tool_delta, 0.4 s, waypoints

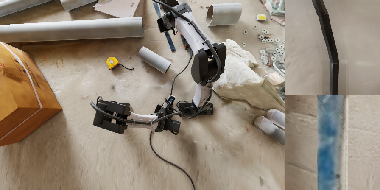R 56 713 474, -13 90 41, 94 -1 33, 24. L 69 828 39, 28 77 58, 89 1 -45, 7. Camera 849, -10 99 12, 100 10 0

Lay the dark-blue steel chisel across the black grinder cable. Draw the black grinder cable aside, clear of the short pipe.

R501500498501500500476 L499500499500499500493
